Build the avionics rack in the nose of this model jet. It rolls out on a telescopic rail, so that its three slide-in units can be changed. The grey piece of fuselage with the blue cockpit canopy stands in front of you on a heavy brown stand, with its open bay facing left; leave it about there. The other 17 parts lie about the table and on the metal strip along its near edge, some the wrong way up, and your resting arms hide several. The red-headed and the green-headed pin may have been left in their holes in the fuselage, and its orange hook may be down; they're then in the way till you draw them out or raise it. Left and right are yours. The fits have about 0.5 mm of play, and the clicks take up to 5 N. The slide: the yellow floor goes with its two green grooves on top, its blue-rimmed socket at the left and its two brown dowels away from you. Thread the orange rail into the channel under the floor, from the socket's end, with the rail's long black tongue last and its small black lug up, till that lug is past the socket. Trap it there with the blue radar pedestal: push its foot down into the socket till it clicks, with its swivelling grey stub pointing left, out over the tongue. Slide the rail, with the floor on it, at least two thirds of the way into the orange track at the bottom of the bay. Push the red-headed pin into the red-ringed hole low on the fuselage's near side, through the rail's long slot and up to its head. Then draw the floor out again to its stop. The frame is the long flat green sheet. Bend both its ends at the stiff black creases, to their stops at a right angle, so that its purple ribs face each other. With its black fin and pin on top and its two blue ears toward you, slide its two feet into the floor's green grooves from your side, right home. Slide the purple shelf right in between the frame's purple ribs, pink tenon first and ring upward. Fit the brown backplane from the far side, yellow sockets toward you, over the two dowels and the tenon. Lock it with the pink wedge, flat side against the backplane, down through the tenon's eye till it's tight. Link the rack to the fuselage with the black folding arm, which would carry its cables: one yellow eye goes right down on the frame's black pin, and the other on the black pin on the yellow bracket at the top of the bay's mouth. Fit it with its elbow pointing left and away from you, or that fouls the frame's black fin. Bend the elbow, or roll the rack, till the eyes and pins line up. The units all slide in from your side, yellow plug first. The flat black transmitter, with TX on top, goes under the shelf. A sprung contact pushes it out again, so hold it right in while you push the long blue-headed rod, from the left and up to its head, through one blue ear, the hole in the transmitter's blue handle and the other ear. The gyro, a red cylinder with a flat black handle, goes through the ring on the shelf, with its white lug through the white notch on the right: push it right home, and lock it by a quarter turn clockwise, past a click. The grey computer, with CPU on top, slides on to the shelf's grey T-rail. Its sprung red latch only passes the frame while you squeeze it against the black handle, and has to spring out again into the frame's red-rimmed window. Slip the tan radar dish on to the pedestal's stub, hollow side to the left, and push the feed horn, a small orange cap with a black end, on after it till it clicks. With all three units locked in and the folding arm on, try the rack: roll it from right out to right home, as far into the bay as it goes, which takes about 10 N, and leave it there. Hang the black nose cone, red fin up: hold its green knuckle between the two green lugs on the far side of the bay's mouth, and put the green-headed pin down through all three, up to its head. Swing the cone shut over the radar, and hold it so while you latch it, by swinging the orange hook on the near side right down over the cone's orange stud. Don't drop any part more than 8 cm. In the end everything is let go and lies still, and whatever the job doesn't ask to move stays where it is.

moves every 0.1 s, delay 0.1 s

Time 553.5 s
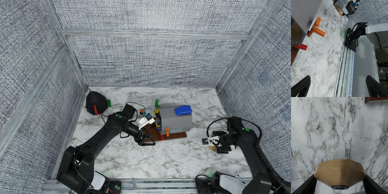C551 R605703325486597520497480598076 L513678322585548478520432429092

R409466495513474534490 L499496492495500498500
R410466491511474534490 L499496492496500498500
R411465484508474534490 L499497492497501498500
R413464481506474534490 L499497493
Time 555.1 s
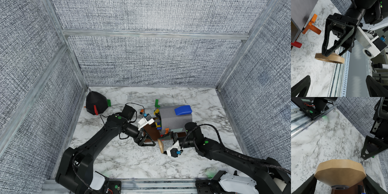C551 R526691318408539498473439575076 L513677319586545475519428433092

R487462500507497515490
R491469497505496512490
R493475495503496509490
R494478494503496508490
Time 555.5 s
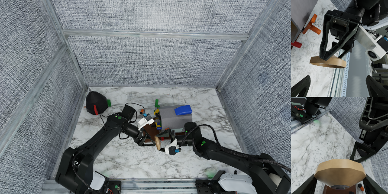C551 R522687321405531501479434572076 L513677319586545475519428433092

R495482494503496506490
R497486495503497505490
R499490498502498503490
R499494499
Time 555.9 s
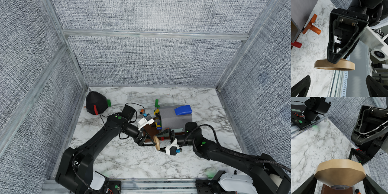C551 R521683319403526498480432570076 L513677319586545475519428433092

hold
hold
hold
hold
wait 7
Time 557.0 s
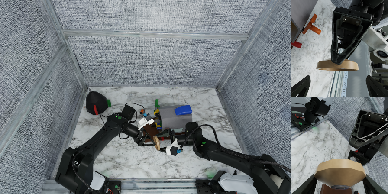C551 R521682319403525497480431570076 L513677319586545475519428433092

hold
hold
L502501500
L504502500
L505503500
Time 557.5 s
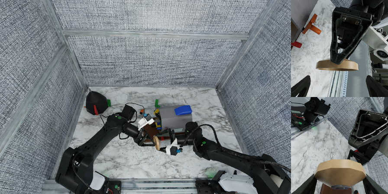C551 R521682319403525497480431570076 L513678320586545476519428434092

L506503499
L507503499501500499500
L508502499
L508501499
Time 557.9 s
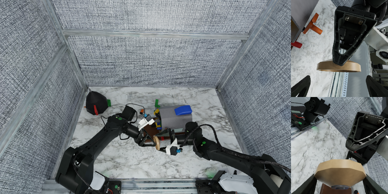C551 R521682319403525497480431570076 L514679319586545476519427434092

L508500500
L508501499
L508501499
L508501499
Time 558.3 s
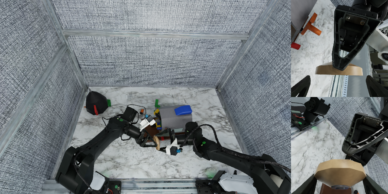C551 R521682319403525497480431570076 L515680319586544475518427434092

L508501499
L508501500
L508501500
L508500500
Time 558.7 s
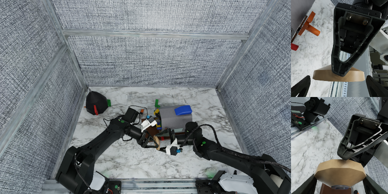C551 R521682319403525497480431570076 L517681319586544475518427434092

L508501499
L508501499
L508501500
L507499501
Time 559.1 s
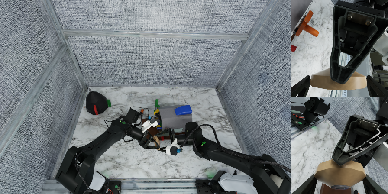C551 R521682319403525497480431570076 L519681318586544475518427434092

L505499501
L504499501502500500460
L503499501502500500460
L503500501502500500460
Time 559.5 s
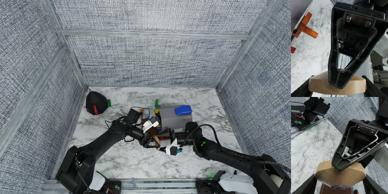C551 R521682319403525498480431570076 L519681318587544475518427434076

L503500501502500500460
L503500501502500500460
L502499501
L502499501
L502500501
L502500501
L502500501
L502500501
L502500501
L502500501
R500500500 L502500501
R500500501 L502500501
L502500501
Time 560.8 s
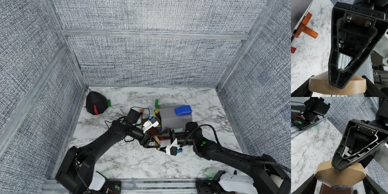C551 R521682319403525498480431569076 L519681318587544476518427434076

L502500501
R500500501500500500517 L502500501
R500500500500500500517 L502500501
R500500500500500500515 L502500501
hold
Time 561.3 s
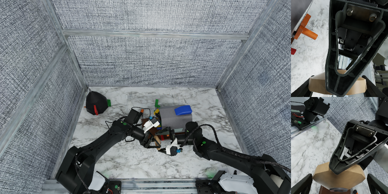C551 R521682319403525498480431569091 L520681318586545476518429432076

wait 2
R508500500
R514498500
R518498499 L499499498
R515502499
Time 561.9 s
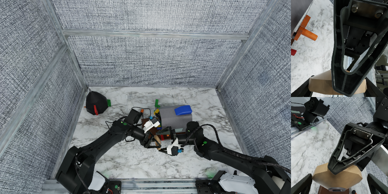C551 R522680319403524498481429568091 L521681318586545476518429432076

R514506498498500498500
R513507498497500498500
R514508497497500497500
R514509497496500497500
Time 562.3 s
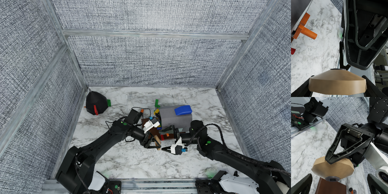C551 R526677320403523498482428567091 L520682318586545476518428433076

R513510496496500497500
R513510497496500497500
R511511497496500497500
R509512497496500497500
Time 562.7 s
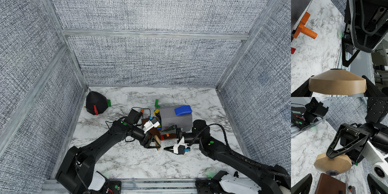C551 R528676320403523498482428567091 L520682318586545476519428433076

R506512496496500497500
R505512497496500498500
R504511497496500498500
R504511498496500498500
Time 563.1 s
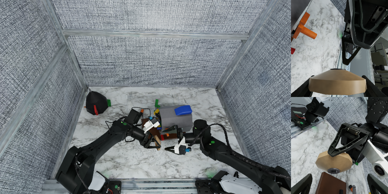C551 R529677319403523498481428567091 L520681318586544476518428433076

R504511498497500498500
R503509498497500498500
R502506499
R500503499
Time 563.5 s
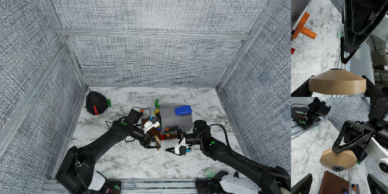C551 R530679319403525497480430569091 L520681318586544475518428433076

hold
hold
hold
L481512509509502501490
L462525516517503502490
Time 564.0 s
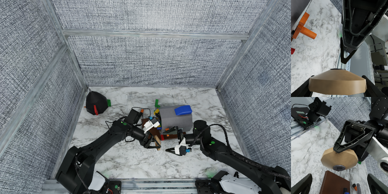C551 R530679319403525497480431569091 L520682318586544476518429432076

L449531526526504505490
L445535528530507508490
L453527533534507512490
L459516541538507514490
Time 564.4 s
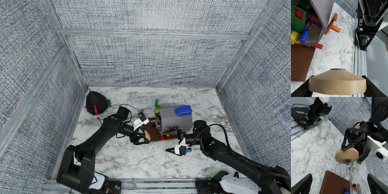C551 R530679319403525497480431570091 L503688330585551490520451415076

L477507553540506515490
L489508563539505515490
L513522562528505512490
L530533560518504509490
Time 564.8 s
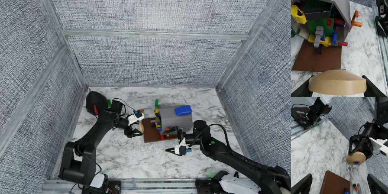C551 R530679319403525497480431570091 L498688344580559506518484403076

L527528541510503506490
L516516525507500505490
L503503514506498503490
L500499511504497503490
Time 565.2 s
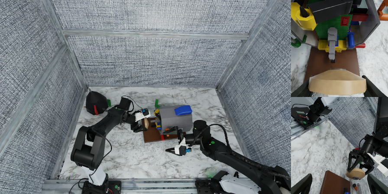C551 R530679319403525497480431570091 L505696354578562506513494401076

L500499508503497503490
L499500507502497503490
L499500506501498502490
L499500504
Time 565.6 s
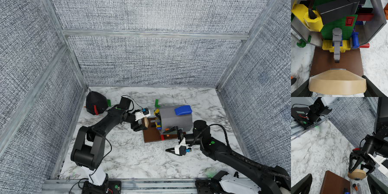C551 R530679319403525497480431570091 L505696356577563509514497401076

hold
hold
L500502499
hold
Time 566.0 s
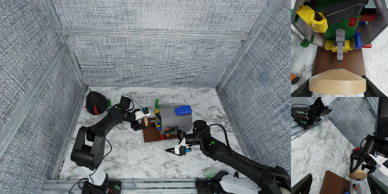C551 R530679319403525497480431569091 L505695357576564511516498401076

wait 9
L503501499
L506500499
L509500499
L508499500
L505499502
L502499503
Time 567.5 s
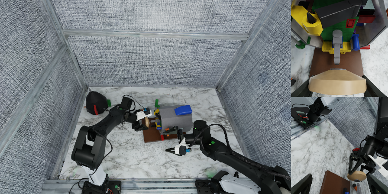C551 R530679319403525497480431570091 L507696356577564509515496401076

L501498504
L501498504
L501498503
L501498502
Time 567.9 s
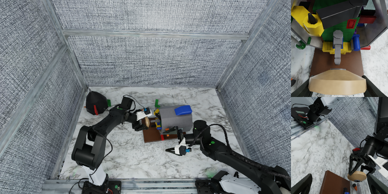C551 R530679319403525497480431570091 L507696356577564510515496401076

L501499502
hold
hold
hold
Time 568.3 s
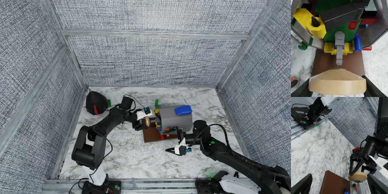C551 R530679319403525497480431570091 L507695357577563511516498401076

hold
hold
L500500499
L500500499501501500490
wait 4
L502500499
L504499500
L505499500
L504499501
L503499502
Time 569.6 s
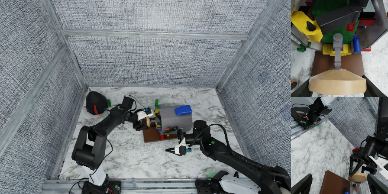C551 R530679319403525497480431570091 L508695357577563510514498401076

L502500503
L502500503
L502500503
L503499503
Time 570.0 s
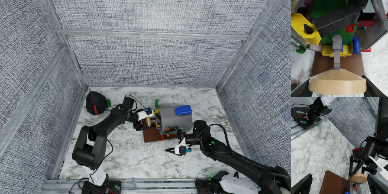C551 R530679319403525497480431570091 L509695357577563510514499401076

L504499503
L505499503
L506499503
L504500502
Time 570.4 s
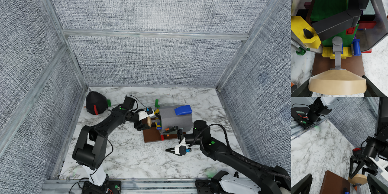C551 R530679319403525497480431570091 L510695357577563510514499401076

L502500503
L500500503
L500500503
L500500502
L500500502
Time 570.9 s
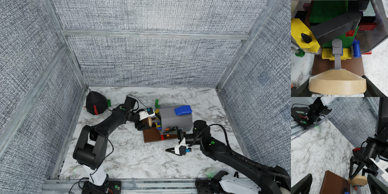C551 R530679319403525497480431570091 L511695357577563510514499401076

L500500502
hold
hold
hold
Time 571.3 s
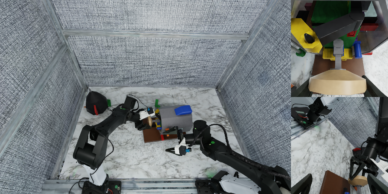C551 R530679319403525497480431570091 L511695357577563510515498401076

hold
L503500501500500500508
L506500501
L507500501
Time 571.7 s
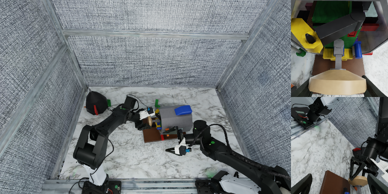C551 R530679319403525497480431570091 L511695358577563510515498401076

L508500501
L508500501
L508500501
L508499501
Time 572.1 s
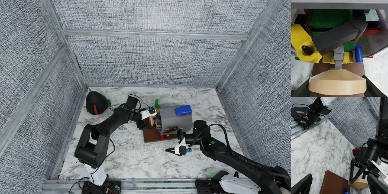C551 R530679319403525497480431570091 L514695358577563510515498401076

L509499502
L507499502
L507498501501500499500
L506497500502501498500
